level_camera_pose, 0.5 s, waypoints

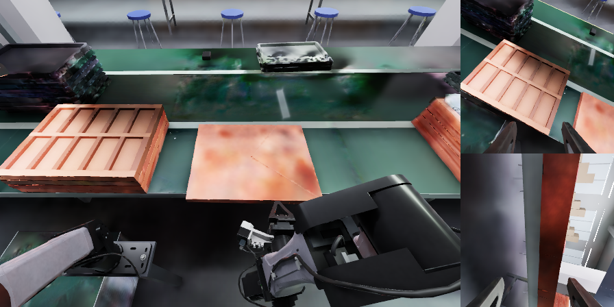R 128 544 203, 4 31 95, -2 -95 31, 67. L -373 142 262, -21 61 76, 90 -18 40, 49. Camera 551, -1 79 62, 100 1 0
R532636301504531595498405531067 L407536316479561576590482540049

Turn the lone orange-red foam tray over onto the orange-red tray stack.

R531636313502531595500405531068 L407536316479561576590482540050
